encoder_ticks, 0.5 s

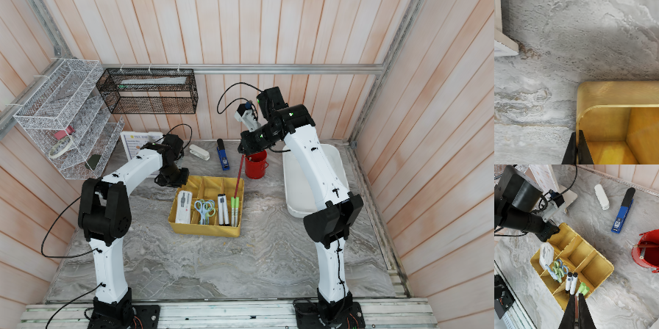R joints 24 119 141 -78 -25 -1, 411 -48 307, 29 60 -75, 59 -72 -35, 4. L joints -14 120 99 -57 -1 -9, 439 199 73, 19 -3 -98, -9 -100 1, 3. Camera -124 -59 878, 64 -1 -77, -1 -100 0
2324,3401,3655,1161,1767,2038,4,1890,3418,3177,1396,2038,1943,3

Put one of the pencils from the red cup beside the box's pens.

2344,3409,3631,1112,1734,2045,0,1888,3419,3169,1388,2032,1948,0
